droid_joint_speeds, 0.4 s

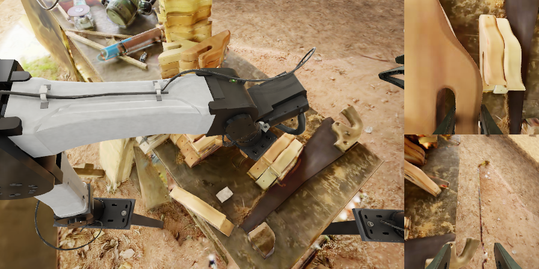R joints 12 63 63 -41 -10 -33, 312 -319 249, 69 31 -65, 63 -71 32, 52. L joints -71 109 95 -52 -8 -24, 168 -9 139, 26 -33 -91, -72 -70 5, 27. Camera -41 99 556, 47 4 -88, 4 -100 -2

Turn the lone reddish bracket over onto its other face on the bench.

[0.56, -0.08, -0.63, 1.00, -0.10, -0.53, 0.44, 0.33, -0.54, -0.87, 1.06, 0.68, -0.55, 1.00]
